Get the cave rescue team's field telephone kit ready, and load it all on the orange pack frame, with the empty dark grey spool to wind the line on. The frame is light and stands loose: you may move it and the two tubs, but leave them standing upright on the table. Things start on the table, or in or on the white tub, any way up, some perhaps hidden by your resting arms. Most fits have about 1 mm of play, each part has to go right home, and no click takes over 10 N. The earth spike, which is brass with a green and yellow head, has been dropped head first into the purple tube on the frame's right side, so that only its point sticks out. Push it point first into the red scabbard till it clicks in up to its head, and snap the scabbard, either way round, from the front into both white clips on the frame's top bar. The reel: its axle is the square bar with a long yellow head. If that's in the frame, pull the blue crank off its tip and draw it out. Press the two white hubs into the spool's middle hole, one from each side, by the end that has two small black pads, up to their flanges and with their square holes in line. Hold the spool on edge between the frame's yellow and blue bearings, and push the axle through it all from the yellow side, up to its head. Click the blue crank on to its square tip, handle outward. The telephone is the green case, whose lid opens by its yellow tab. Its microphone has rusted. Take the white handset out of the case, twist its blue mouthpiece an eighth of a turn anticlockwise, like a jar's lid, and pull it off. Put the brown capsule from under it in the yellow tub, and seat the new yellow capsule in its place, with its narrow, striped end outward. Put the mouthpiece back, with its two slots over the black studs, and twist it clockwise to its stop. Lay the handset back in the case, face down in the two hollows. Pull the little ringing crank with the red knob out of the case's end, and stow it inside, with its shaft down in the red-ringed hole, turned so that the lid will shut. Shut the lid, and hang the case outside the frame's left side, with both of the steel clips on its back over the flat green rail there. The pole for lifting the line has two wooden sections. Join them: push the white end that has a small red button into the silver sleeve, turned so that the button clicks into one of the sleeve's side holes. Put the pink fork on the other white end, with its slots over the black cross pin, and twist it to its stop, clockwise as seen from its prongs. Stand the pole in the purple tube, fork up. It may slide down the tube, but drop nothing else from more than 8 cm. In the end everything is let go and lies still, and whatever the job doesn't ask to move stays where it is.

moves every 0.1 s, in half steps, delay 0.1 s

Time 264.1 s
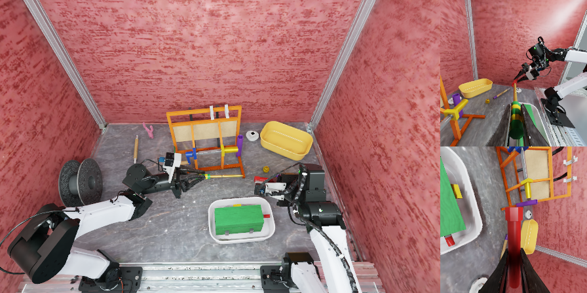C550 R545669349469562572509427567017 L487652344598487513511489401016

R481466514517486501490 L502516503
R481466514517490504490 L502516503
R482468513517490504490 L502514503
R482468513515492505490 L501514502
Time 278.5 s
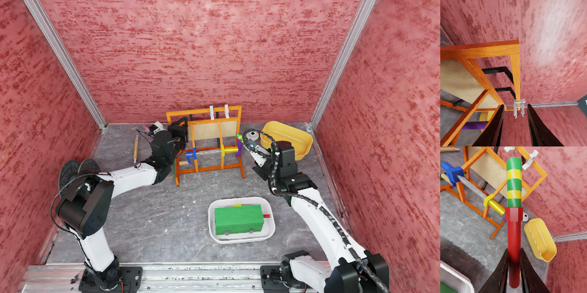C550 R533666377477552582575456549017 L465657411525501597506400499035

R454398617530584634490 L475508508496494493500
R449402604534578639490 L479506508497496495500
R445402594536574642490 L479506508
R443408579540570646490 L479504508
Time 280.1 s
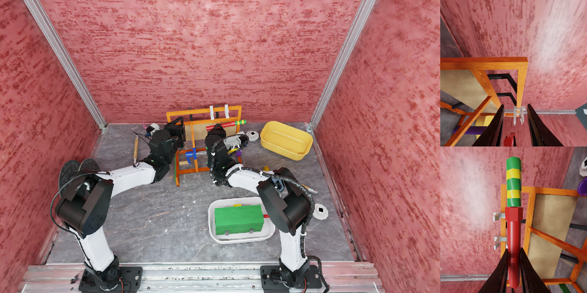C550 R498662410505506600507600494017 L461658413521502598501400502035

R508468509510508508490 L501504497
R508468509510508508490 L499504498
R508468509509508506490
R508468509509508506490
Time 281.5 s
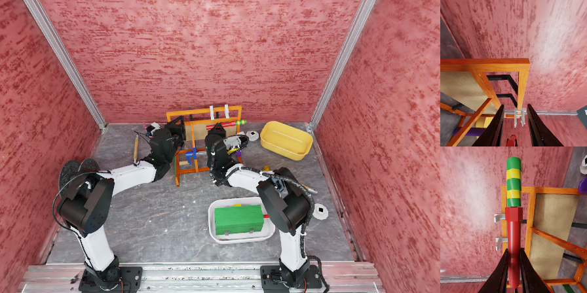C550 R498661410506505600504600495017 L462658415520502598501400502035

R507476507508506505490 L510484527
R509482506507506503490 L508484525
R509482506507506503490 L510484527504502500500
R509484506506506501490 L510488520
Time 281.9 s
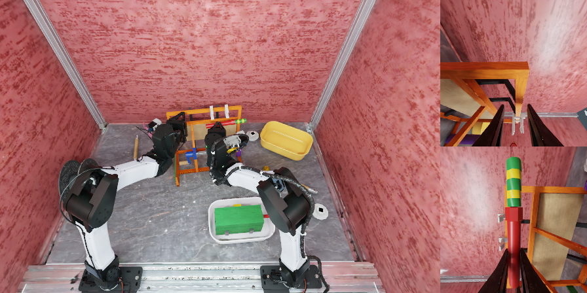C550 R498660410506504600503600496017 L462657419520502598501400502035

R509484506506506501490 L509490518
R509484506506506501490 L510488520
R506484506506506501490 L511486522
R506484506506506501490 L510486524
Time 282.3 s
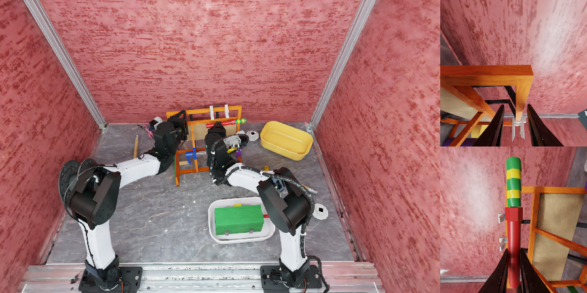C550 R498660410506504600503600496017 L463657422520502598501400501035

R506486506504506502490 L509490518
R506484506506504501490 L507490512
R506484506506504501490 L506490506
R506484506506504501490 L506488506
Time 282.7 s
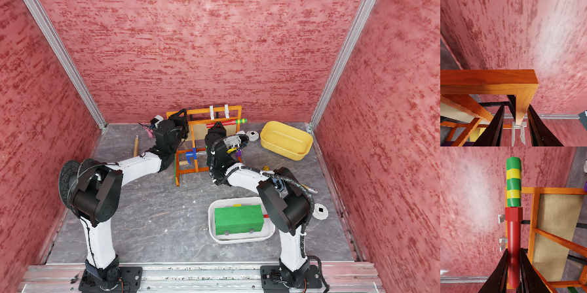C550 R498660410507503600503600496017 L463657424520502598501400502035

R506486506504504502490 L508488505
R506486506504504502490 L508486505
R506486506504504502490 L506486506
R506486506504504502490 L506486506
R506486506504504502490 L506486506
R506486506 L506486506
R505490504 L508486505
R502496503 L505488504
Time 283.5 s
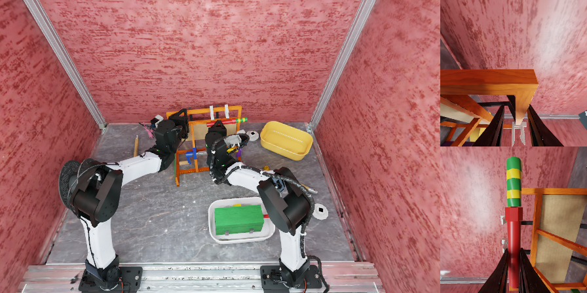C550 R498658411508502600502600498017 L464657424520501598501400501035

L504494502
hold
hold
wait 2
L503500501501500502466
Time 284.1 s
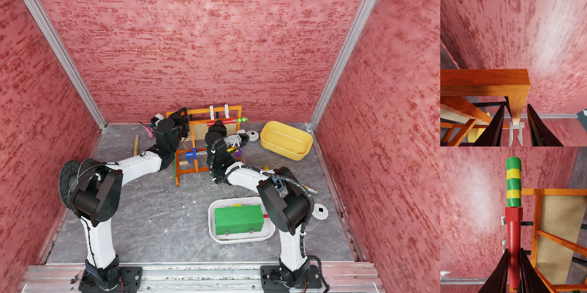C550 R499658411508502600501600498017 L464656424520501598500400501035

L503500501501500502466
L502500499501500502487
L502500499500500500489
L502500499500500500489
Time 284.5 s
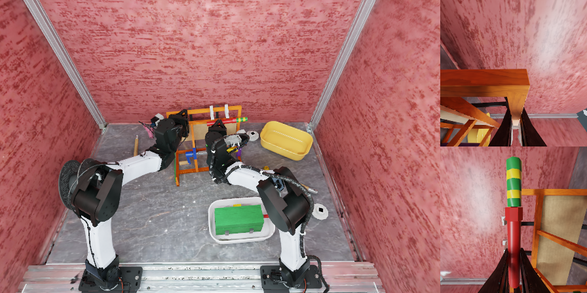C550 R499658411509502600501600498017 L464656424520500598501400500012

L502500499500500500489
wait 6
R500494507500504500490
R498486515500508500490
R499490514500508500490
R501500506496506498490
R504514500492502495490
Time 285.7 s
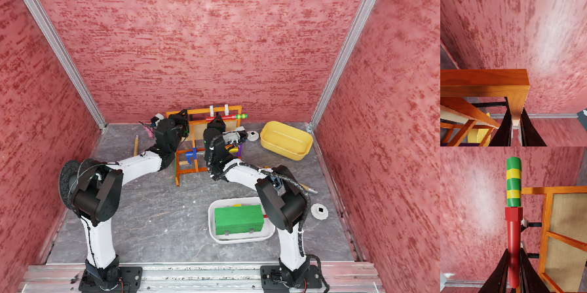C550 R498654413511499599499600501017 L464656424520500598501400500012

R502518499492502495490
R500516500494500494490
R500514500495500496490
R499512498495500496490
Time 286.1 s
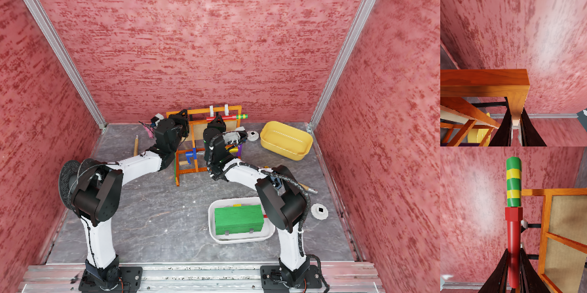C550 R498655413512500599499600500017 L464656424520500598501400500012

R499512498495500496490
R499512498495500496490
R499512498495500496490
R499512498495500496490
R499510498
R499510498
R499506498
R499504498
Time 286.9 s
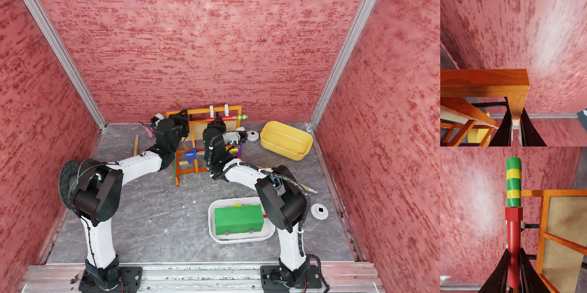C550 R499656413513501599501600499017 L464656424520500598501400500012

R499504498
R499504498
hold
R499504498
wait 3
R496502509
R495502519
R494502529
R495498534
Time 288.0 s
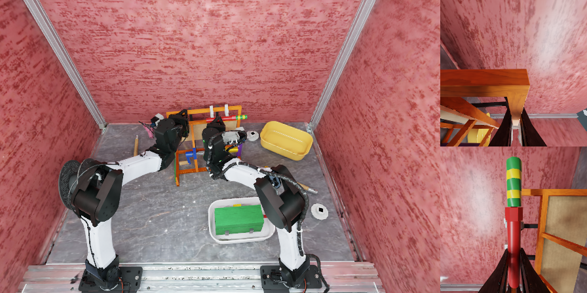C550 R498657414513502599501600498017 L464656424520500598501400500012

R498496534
R495494531
R494494529
R493496528
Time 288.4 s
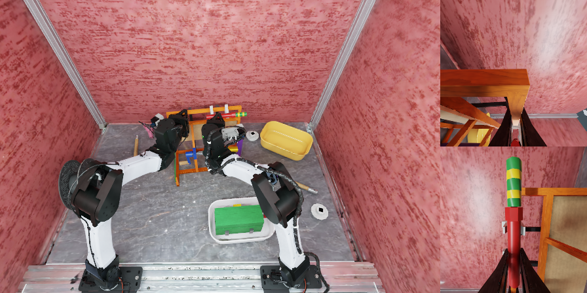C550 R498657419514501599501600498017 L464656424520500598501400500012

R493500528 L502500499500502500490
R493498528 L506500499
R499498524 L510500496
R501500521 L513498494500508500490
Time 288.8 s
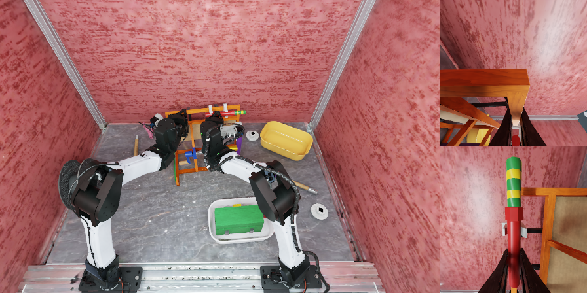C550 R497656422514502599501600498017 L463656425518500598500400500012

R504500518 L517498494501510502490
R505502520501494502490 L523498491501512502490
R506502522501494502490 L529496489501514502490
R507502519 L529498489501514502490
R508502521 L532496487501514502490
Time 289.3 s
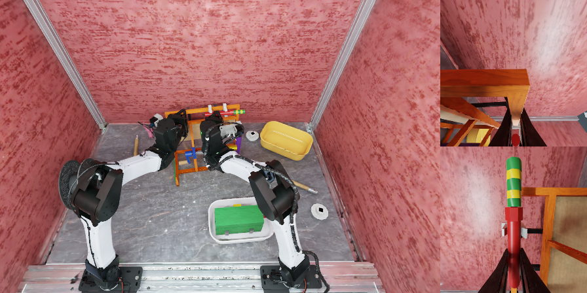C550 R496656422514502599501600498017 L462656425518500598500400500012

R508504521 L537496484501516502490
R508504521 L537496484501516502490
R507504519 L537496484501516502490
R507504519 L536496485501516502490
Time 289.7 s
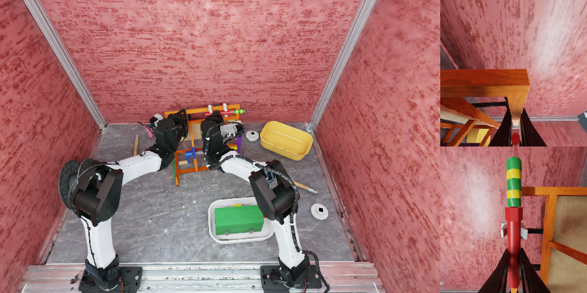C550 R496656423513502599501600498017 L462656425518500598500400500012

R507504519 L536496485501516502490
R507504519 L536496485501516502490
R508502516 L536496485501516502490
R508504516 L536496485501516502490
R507504515 L534496486501516502490
R506504513 L533496485500516500490
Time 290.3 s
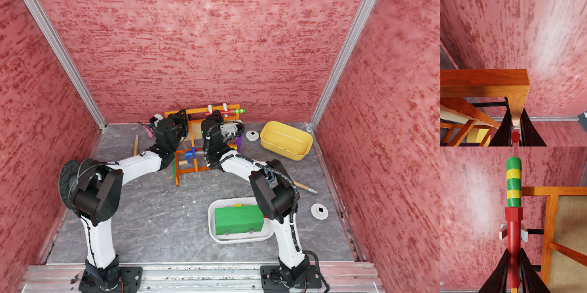C550 R497656424512502599501600498017 L462656425518500598501400500012

R505502511 L531496486500514500490
R504502510 L531496486501514502490
R504504510 L531496486501514502490
R502504508 L531496486500514500490
R502504508 L531496486500514500490
R502504508 L531496486501514502490
R502502508 L531496486500514500490
R502502508 L531496486500514500490
R502504508 L531496486501514502490
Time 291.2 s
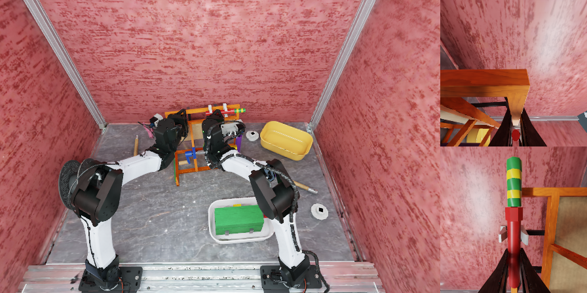C550 R497657424512502599501600498017 L462656425518500598501400500012

R500504504 L531496486501514502490
R499504503 L531496486500514500490
L531496486500514500490
R498504501 L529496487500514500490
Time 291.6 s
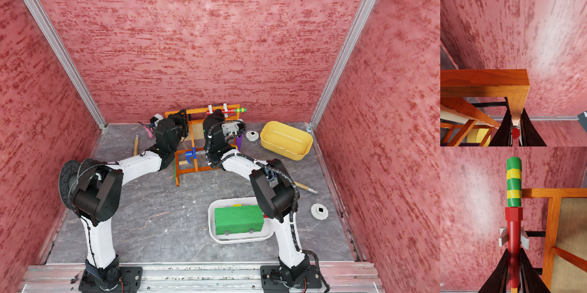C550 R498657425512501599500600499017 L463656425518500598501400500012

R496504500 L529496487500514500490
R494502499 L528496488500514500490
R492504498 L528496488500512500490
R492504498 L528496488500512500490
R492502498 L528496488500512500490
R492502498 L528496488500512500490
R492504498 L528496488500512500490
R492504498 L526496489500512500490
R492502498 L526496489500512500490
R492504498 L526496489500512500490
R492504498 L526496489500512500490
R492504498 L526496489500512500490
R492504498 L526496489500512500490
R492502498 L524496490500512500490
R492504498 L523496488500512500490
R492502498 L523496488500512500490
R492502498 L524496490500512500490
R492504498 L524496490500512500490
R497502499500498500540 L518498491500508500540
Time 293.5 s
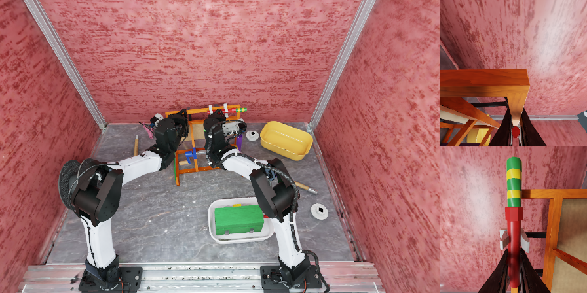C550 R499657425513501599500600499017 L463656425519500598501400500012

R500500500500500500540 L513498494500506500540
R498500501500500500528 L494498501500496500532
R499496498 L428498528501472497505
R501492497 L394496541501460497500
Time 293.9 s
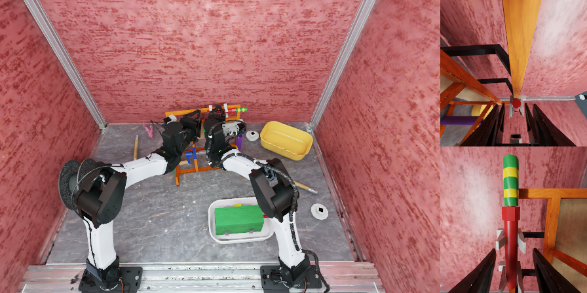C550 R498658426512502599501600498056 L479656418539501592501400501053

R501492497 L389496545501456497500
R503492482 L392496543501456497500
R506492468 L396496540501458497500
R507492451 L399496527501458497500
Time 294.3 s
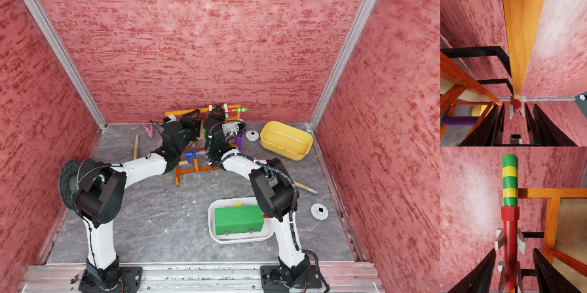C550 R498658426512502599501600498057 L478656419538501592502400501054

R510486435 L401496511501458497500
R509462419504496502500 L405496490501458497500
R502458407503492501500 L405486476502456496500
R477448413498472492500 L416482481507464515500
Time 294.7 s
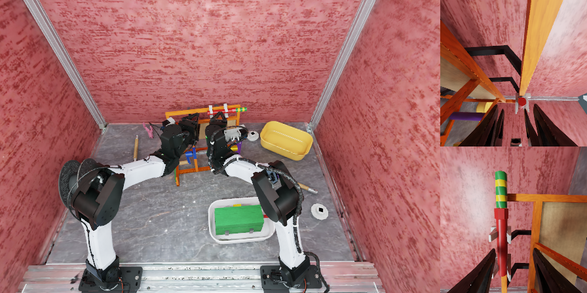C550 R500661419511505599503600495057 L478659415539505592503400504054

R454440425492452484500 L420484495508470535500
R458466446478434476500 L418500520509482565500
R466508460463422471500 L422524534503492589500
R494562464448420473500 L424540537504506606500
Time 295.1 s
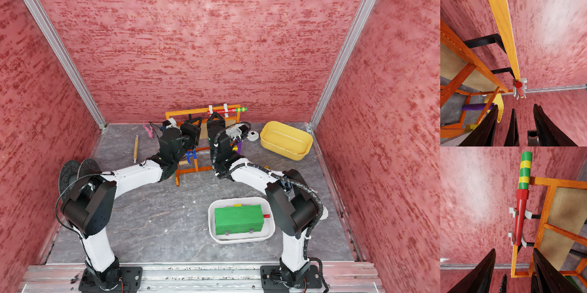C550 R494653411489508599510599493057 L480658408545508589521402499054

R517596463437422478500 L421538539507516611500
R525596438431422491488 L420532526513528609500
R523580411429422503488 L420532514515536608500
R529554393428428521493 L416536500518548602492
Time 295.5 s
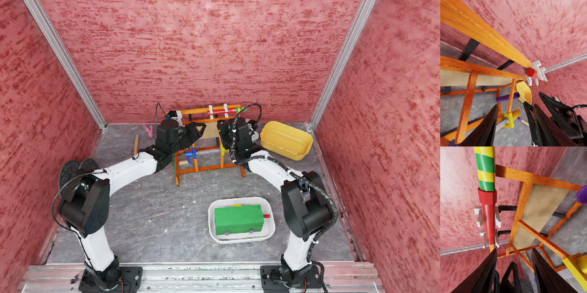C550 R501667410460538583526592470049 L481664407557530576563424483054

R535534389428434532500 L411536493522554597492
R548530414432452542500 L405542486526564588495
R552528440437468546500 L401546481527570579500
R546534460443478544500 L397554477534578566500
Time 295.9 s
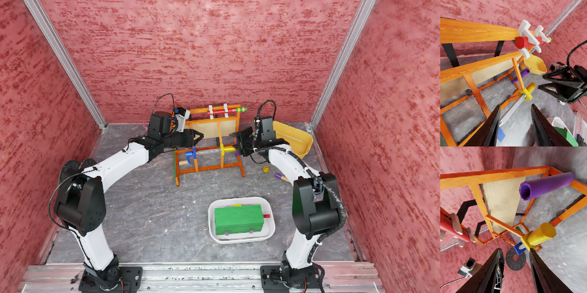C550 R513675401437555555523581446046 L478668400570548553571456446047

R539544469447486540500 L394566476536584555500
R515528467459488530500 L391582480536580539500
R495504468475490520500 L392590484535576526500
R482484474488492515500 L398584490532560513500
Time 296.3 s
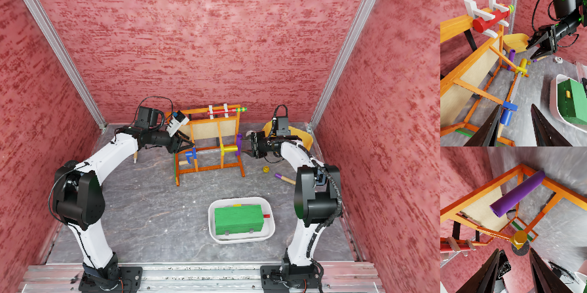C550 R522683400427554541513570430046 L470670393581552526540481410047

R482484478492494510500 L406568499531546505500
R485488479493496507500 L424550507520522506500
R486490481494496506500 L438540514511506510500
R487490482494498506500 L446536519502494515500
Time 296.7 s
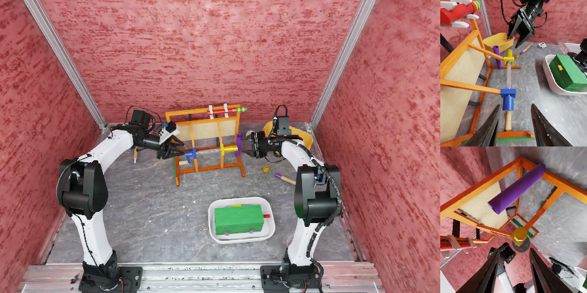C550 R521682400424553539512570429046 L464675389589545508512495401047

R487490482494498506500 L446538526499486517500
R487492482493498504500 L443544530493482519500
R489492481494496506500 L444546532491480520500
R489492481494496506500 L443546533491480520500
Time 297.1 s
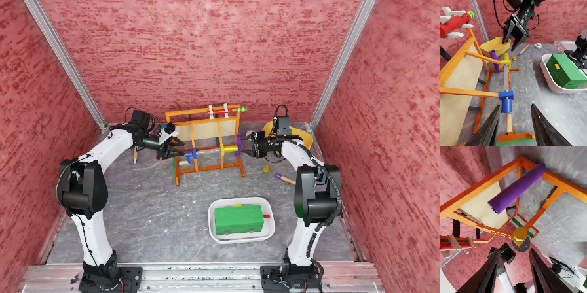C550 R521682400424553539512569429046 L464674388590543506507500400047

R487492482494496506500 L443548533489478521500
R487492482495496503500 L443546533489478521500
R487492482495498503500 L443548533489478521500
R487492482495498503500 L443548533489478521500
R490492483495498503500 L443548533489478521500
R490492483495498503500 L443548533489478521500
R490492483495498503500 L443548533489478521500
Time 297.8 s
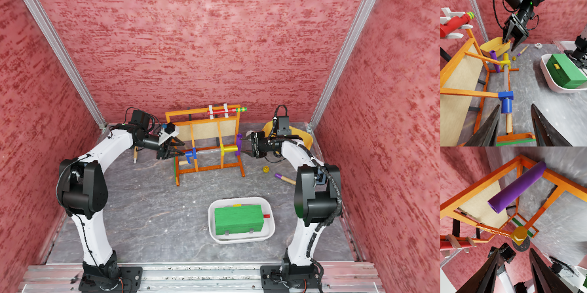C550 R521681400424552538512569429046 L464674388590543506507500400047

R490492483495498503500 L448546530489480521500
R490492483495498503500 L459542525491484520500
R490492483495498503500 L475532517496488517500
R491492485495498503500 L484522512498490515500
